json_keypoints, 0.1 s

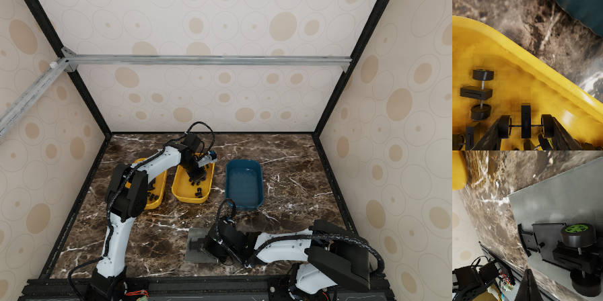R 129 28 46, 19 71 -68, -26 -63 -73, 0. L 448 48 33, 18 -32 -93, -87 -49 0, 50. Camera -116 -44 866, 65 -2 -76, -2 -100 2
{"right": {"points": [105.9, -57.4, 127.3, 131.1, 34.0, 53.0, 126.0, 21.4, 38.4]}, "left": {"points": [427.1, 86.3, 145.1, 417.8, 30.4, 33.6, 479.0, 65.1, 33.3]}}

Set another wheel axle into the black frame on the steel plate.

{"left": {"points": [426.1, 86.8, 156.1, 420.9, 31.4, 44.9, 478.1, 63.8, 45.5]}}
